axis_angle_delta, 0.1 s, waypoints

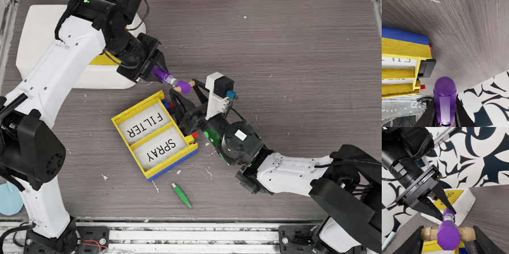R 310 15 190, 80 60 3, 56 -72 -41, 62. L 363 74 166, -4 -49 -87, 80 -53 26, 23. Camera -8 -7 851, 33 1 -94, 0 -100 -2

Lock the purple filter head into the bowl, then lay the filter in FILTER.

right position: 0.5 0.7 -0.1; rotation: -0.45 -0.04 -0.89 0.2; gripper: 2.0
left position: 0.0 0.0 0.0; rotation: 0.49 0.86 -0.16 0.8; gripper: 0.0
